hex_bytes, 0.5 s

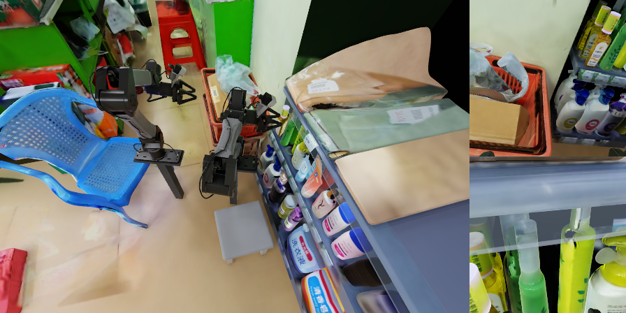R 174 610 593, 99 15 3, 3 -1 -100, 48. L -186 621 766, 95 28 13, 20 -25 -95, 76. Camera 786, 0 83 56, 100 0 0

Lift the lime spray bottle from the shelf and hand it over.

92193B7E77948218A37CB8008008008008008002C5
